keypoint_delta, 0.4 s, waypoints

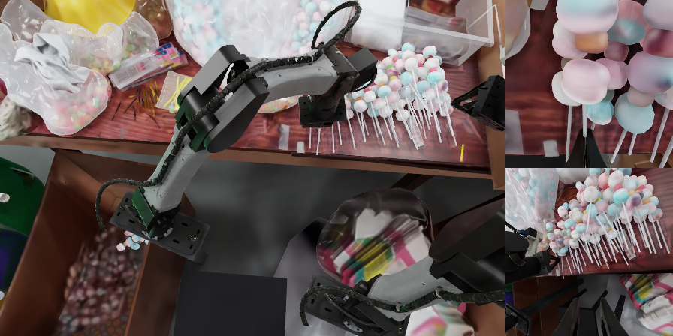R 381 573 331, -28 82 49, 88 43 -21, 22. L 159 782 400, 6 100 7, 100 -7 4, 2. Camera 814, 0 94 34, 100 0 0

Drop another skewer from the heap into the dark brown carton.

R500500502496499499504503498 L477451486509497508519499508
